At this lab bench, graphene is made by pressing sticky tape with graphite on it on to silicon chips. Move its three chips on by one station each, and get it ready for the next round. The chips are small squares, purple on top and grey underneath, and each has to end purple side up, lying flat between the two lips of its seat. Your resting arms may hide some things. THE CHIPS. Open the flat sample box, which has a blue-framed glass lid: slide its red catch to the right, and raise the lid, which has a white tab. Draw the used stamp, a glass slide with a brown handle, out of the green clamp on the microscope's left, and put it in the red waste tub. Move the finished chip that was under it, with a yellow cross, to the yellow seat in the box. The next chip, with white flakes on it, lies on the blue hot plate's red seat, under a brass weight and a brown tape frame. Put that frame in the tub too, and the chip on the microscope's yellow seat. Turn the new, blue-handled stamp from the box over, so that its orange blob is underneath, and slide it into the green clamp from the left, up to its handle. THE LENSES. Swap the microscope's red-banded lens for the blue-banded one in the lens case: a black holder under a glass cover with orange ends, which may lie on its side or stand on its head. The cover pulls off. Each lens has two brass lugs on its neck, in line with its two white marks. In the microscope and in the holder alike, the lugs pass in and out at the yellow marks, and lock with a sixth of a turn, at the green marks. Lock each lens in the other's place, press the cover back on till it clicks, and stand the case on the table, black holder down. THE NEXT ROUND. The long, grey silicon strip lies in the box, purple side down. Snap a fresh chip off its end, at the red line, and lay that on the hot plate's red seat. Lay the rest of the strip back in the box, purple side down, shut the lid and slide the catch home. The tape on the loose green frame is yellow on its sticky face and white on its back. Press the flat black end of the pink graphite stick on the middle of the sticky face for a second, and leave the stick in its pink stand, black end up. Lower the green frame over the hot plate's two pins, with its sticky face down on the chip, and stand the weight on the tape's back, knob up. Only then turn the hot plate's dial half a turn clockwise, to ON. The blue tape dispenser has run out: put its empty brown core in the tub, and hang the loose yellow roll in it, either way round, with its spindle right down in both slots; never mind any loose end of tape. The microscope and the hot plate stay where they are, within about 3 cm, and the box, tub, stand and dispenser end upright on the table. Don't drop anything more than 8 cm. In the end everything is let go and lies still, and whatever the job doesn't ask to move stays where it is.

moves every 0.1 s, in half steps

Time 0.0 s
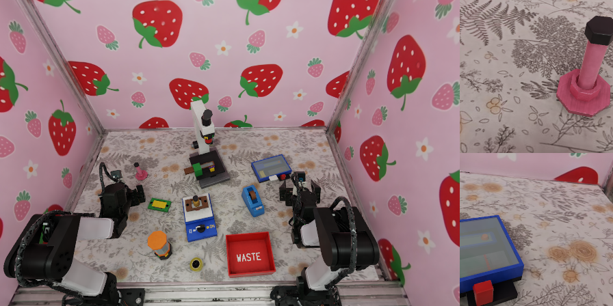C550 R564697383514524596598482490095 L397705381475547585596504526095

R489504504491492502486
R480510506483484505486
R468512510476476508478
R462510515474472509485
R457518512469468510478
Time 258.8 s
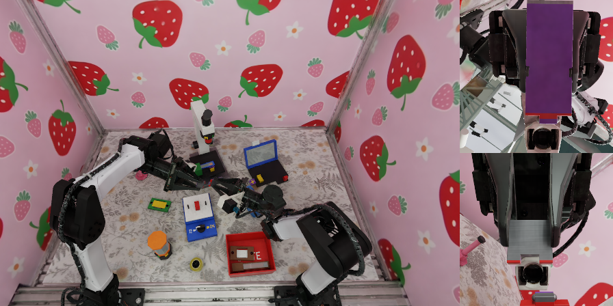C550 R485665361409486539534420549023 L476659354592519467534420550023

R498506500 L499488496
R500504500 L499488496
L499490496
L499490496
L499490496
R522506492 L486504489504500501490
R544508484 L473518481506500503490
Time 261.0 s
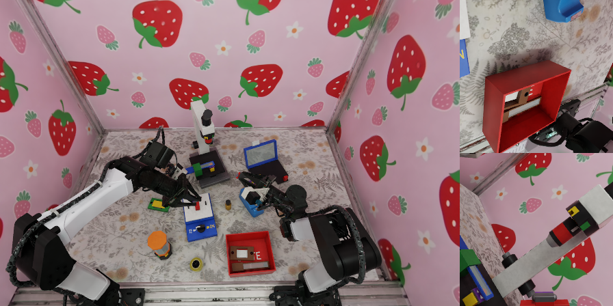C550 R508669370419490558542421545023 L473674348568573499571434524023

R498482500508500502490 L487538526542478547490
R498486500 L486538528544478545490
R500490502 L484536530544478545490
R500492502 L484534532544478545490
R500492502 L483530533545478543490
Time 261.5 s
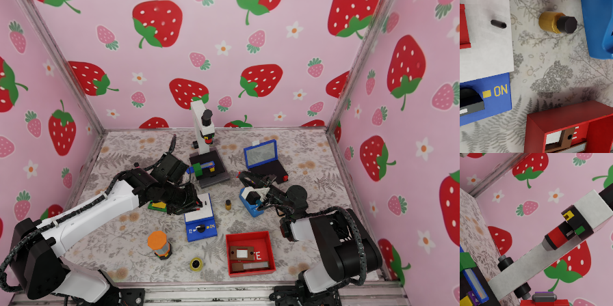C550 R508668370419488557542420543023 L473681347549586516584448517023

R498494502 L482528531547478544490
R498494502 L479528533547476544490
R498494502 L481526533547476544490
R500494502 L481524533547476544490
R500494502 L479530533546476546490
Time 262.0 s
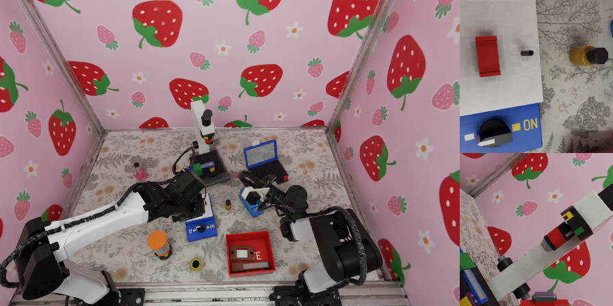C550 R508667370419488557542420543023 L473686348524589539594468513023

R500496502 L478536532546476547490
R500496502 L476534530544476545490
R500496502 L478524530541478540490
R499496504 L478516528540480536490
R499496504 L479512526537482531490
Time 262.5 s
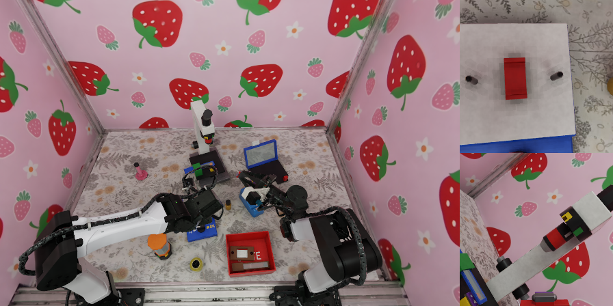C550 R508667370419488557542420543023 L472693349502583555598487517023

R499496504 L479510523537484531490
R499496504 L482512521535486531490
R499496504 L482508519531488528490
R499496504 L482502517524490523490
R499498504 L482494517521492516490
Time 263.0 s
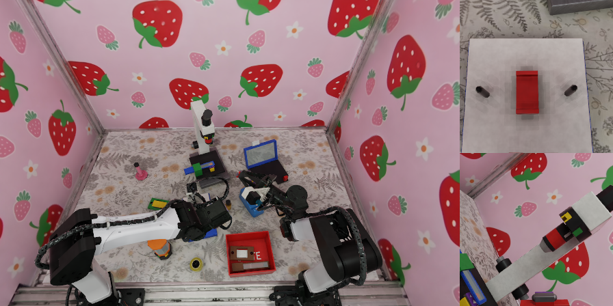C550 R508667370419487557543420543023 L471696350490577564598496520023

L485492515518494514490
L488492512516496511490
L490494510514496513490
L490494510514498513490
L490494510514498513490
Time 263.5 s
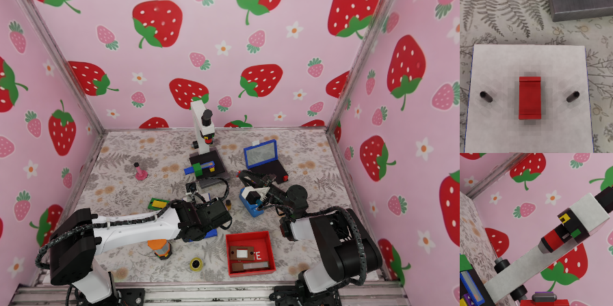C550 R508667370419487557543420542023 L471695350489575565598496522023

L490494510514498513490
L490496510512498512490
L490496510512498512490
L490496510512498512490
L490496510512498512490
L490496510512498512490
L492496509512498510490
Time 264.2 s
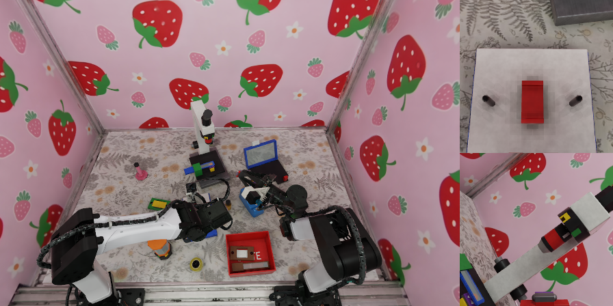C550 R508667370419487557543420542023 L470695351487574566598498522023

L495494507509498508490
L495492505507500503490
L495494505506498503490
L497494504
L497494504
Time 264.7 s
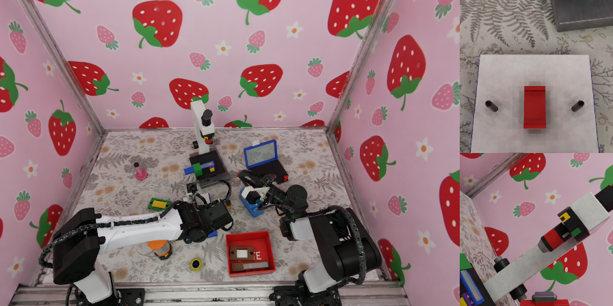C550 R508667370419487558543420542023 L470695351486572568598499522023

L497496504
L497496504
L497496504
L497496504
L497496504
L498496502
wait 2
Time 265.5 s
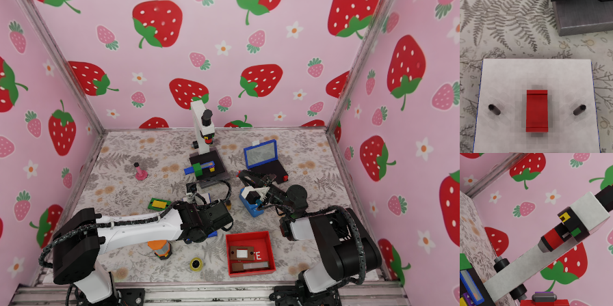C550 R508667370419487558543420542023 L470695352485571569597499523023

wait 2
L499514518
L493528535
L491540545
L487544546
L493538535
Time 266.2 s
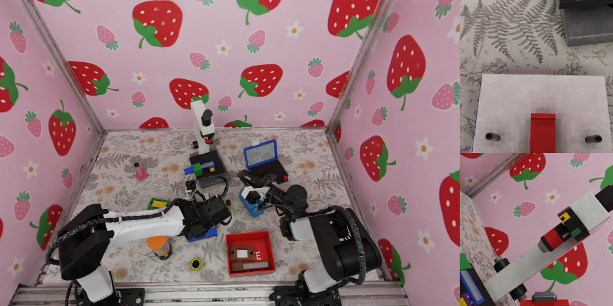C550 R508667370419487558543420542023 L468699357482570569597501524023

L501532529
L504530523
L500530520
L499530516
L498528510496504497490
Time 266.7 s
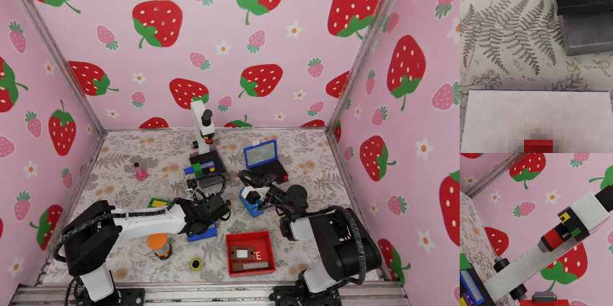C550 R508667370419487558543420542023 L467703361482569570597501524023

L500528508494504497490
L501530504494504497490
L499532504494502497490
L498528502494502497490
L498522502494502497490
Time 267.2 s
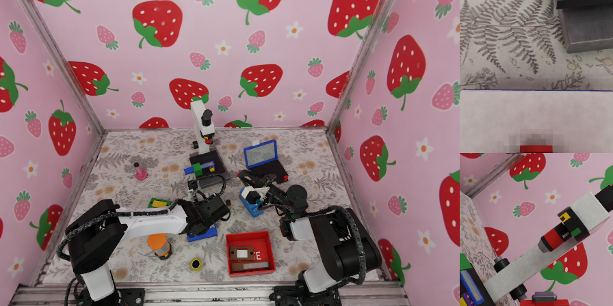C550 R508667370419487558543420542023 L468706362482569570597501523023

L500516502494502497490
L500514500494502497490
L498514500494502497490
L498514500494502497490
L498514500494502497490
L498514500494502497490
L498514500494502497490
L498512500
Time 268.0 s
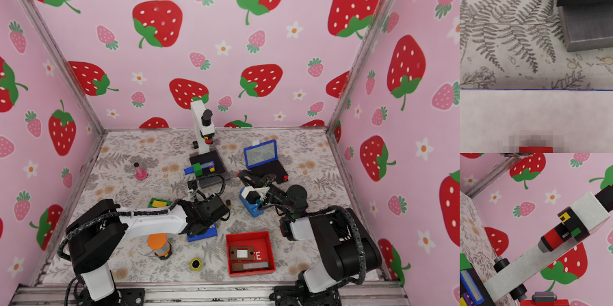C550 R508667370419487558543420542023 L468706362483570570597501523023

L498510500
L500510500
L500510500
L500510500
L501510496
L503510493
L504510489
L505510487
L505510487
L504510489
L502508490
L502510490
L502510490
L502508490
L502510490
L502510490
L502508488
L502508488
L502508490
L502510490
L502508490
L502508490
L502508490
L502508488
L502508488
L502508490
L501504494
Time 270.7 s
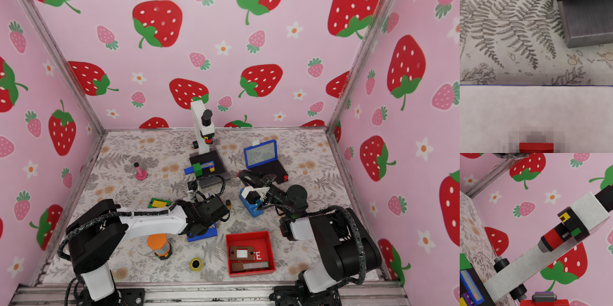C550 R508667370419487558543420542023 L468707362483570569597500523023

L501504494
L501504494
L501504494
L502504492
L501504494
L501504494
L501504494
L501504494
L501504494
L501504494
L501504494498502500520
L501504494498504500520
L501504494498504500517
L496502497
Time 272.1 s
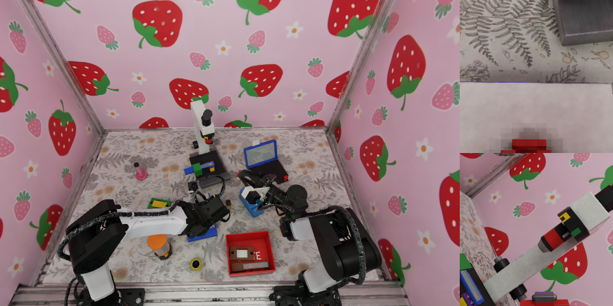C550 R508667370419487558543420542023 L469707361485570570597498523042

L494502497
L495502495
L493502495
L493502495
L495484493
L496464491
L501448474
L508432461
L514416458
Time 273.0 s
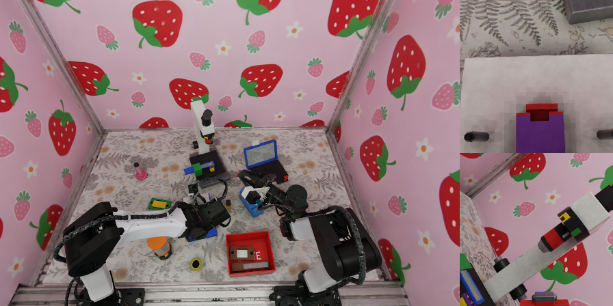C550 R508667370419487558543420542023 L469705355484573566598503520042

L516408460507496495500
L506424479509494496500
L497442495509492498500
L489458506511494498500
L494460511511494498500
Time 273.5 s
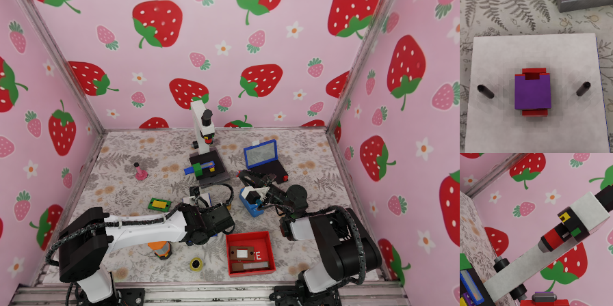C550 R508667370419487558543420542023 L471700350484574565598503520042

L497458514513496496500
L499458516513496496500
L501458518513496494500
L501458518513496494500
L501458518513498494500
L503458517513498494500
L503458517513498494500
L503458517513498494500
L501458516513498494500
L501458516513498494500
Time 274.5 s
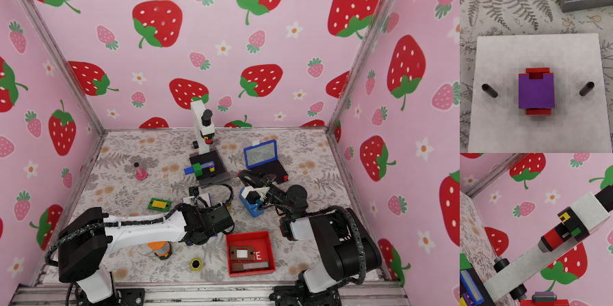C550 R508667370419487558543420542023 L470699349484574565598502521042

L503460517513498496500
L501466515511498498500
L501468516511498498500
L501468515511498498500
L501468515511498498500
L501468515511498498500
L501468515511498498500
L501468515511498498500
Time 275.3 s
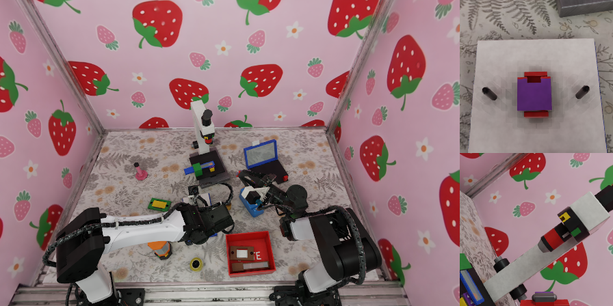C550 R508667370419487558543420542023 L471698350485574566598501521042

L501472515511498498500
L498480510508498500500
L497490506
L497496504
L497498504
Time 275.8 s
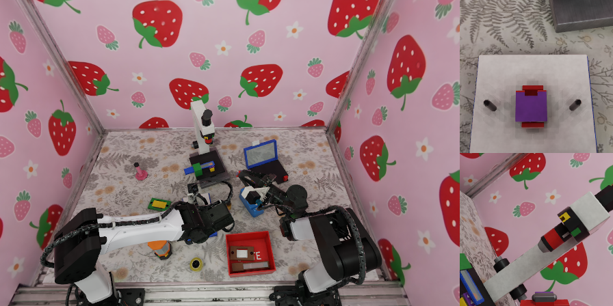C550 R508667370419487558543420542023 L471695351485571568598500522042

hold
hold
R507506507490512508490
R511512514483522515490
R520520522475532522490
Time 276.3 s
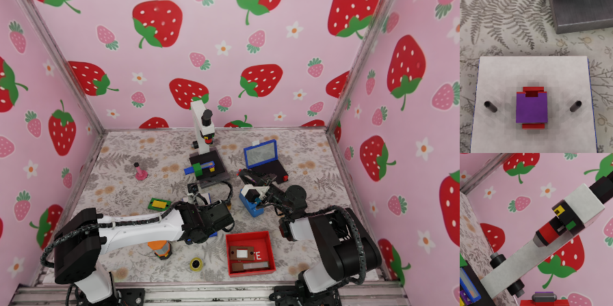C550 R509667372423487562547423543023 L471695351485571569598500522042

R526526525473538525490
R531524528470544527490
R535520529472546529490
R539518530472546529490
R541524530472548531490
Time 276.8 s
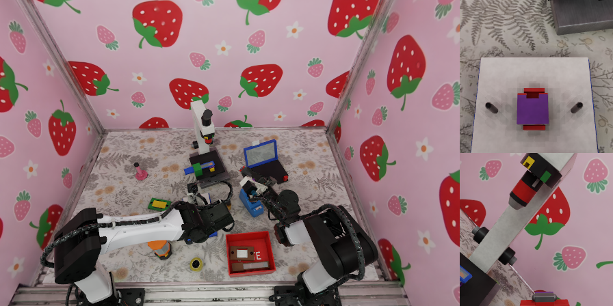C550 R512671377442489580568438540023 L470695351485571569598500522042

R541528530470548531490
R541534528468548528490
R543532529468548528490
R543528531470548529490
R541522532472546529490
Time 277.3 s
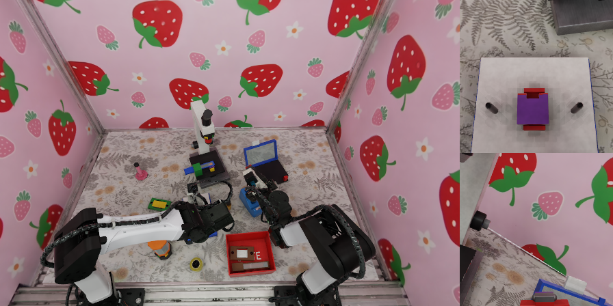C550 R517677382467498594585457529023 L470695351485571569598500522042

R539520532472546529490
R539522530472546529490
R538524526470546529490
R538526524470546529490
R537526521470546529490
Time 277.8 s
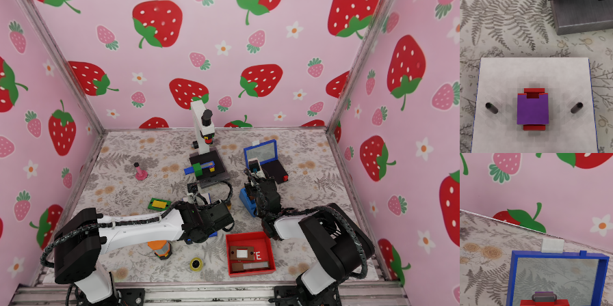C550 R523681388492512599596476511023 L470695351485571569598500522042

R537526519472546529490
R535526519472546529490
R537530517470546529490
R539536518468546527490
R538544515467546524490
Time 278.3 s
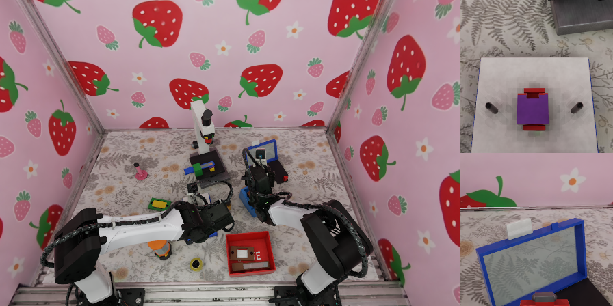C550 R527682394514528595599494487023 L470695351485571569598500522042

R540550512467546524490
R539548509467544524490
R543546508467546524490
R547544509467548524490
R546544507465548524490
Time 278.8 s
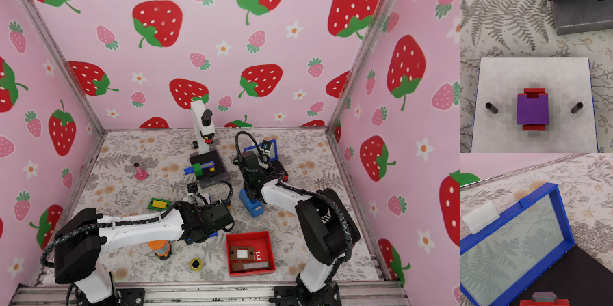C550 R531687400530548582593506463023 L470695351485571569598500522042

R546546503465546522490
R547546499463546521490
R544546496463544521490
R539546497463544523490
R536546495463542525490
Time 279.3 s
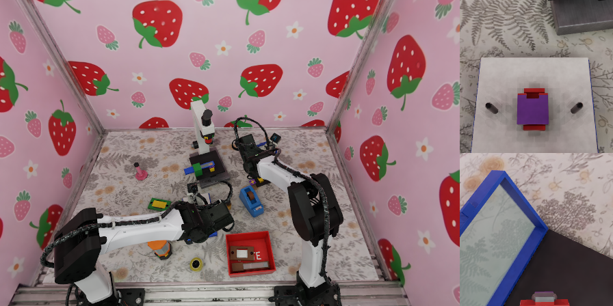C550 R536692405541566563578511438023 L470695351485571569598500522042

R536546493463542525490
R535546488461542525490
R533544486461542525490
R525536478468530516490
R523536474469528514490
